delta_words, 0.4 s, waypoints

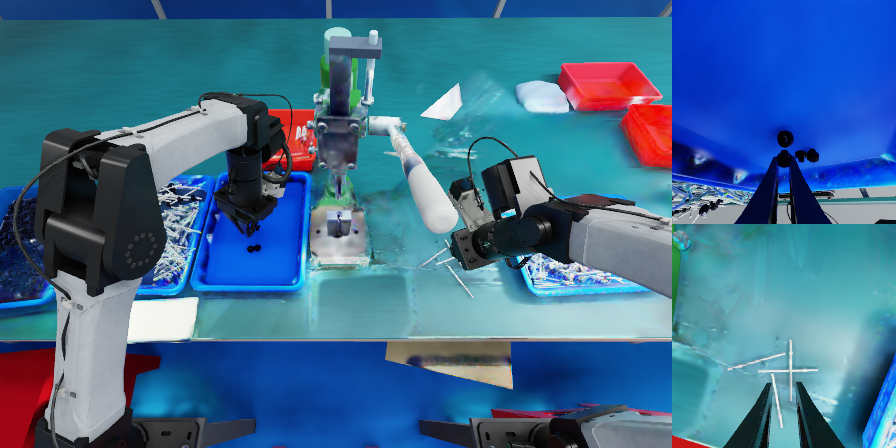R 234 530 261, -12 94 33, 94 0 33, 25. L -183 549 313, -16 95 -28, 87 0 -50, 13. Camera 580, 0 86 51, 100 0 0

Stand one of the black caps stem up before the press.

R down 11 away 19 tipaway 1 close 1 L right 27 up 40 near 31 tipaway 16 ccw 3 tipright 9 close 13
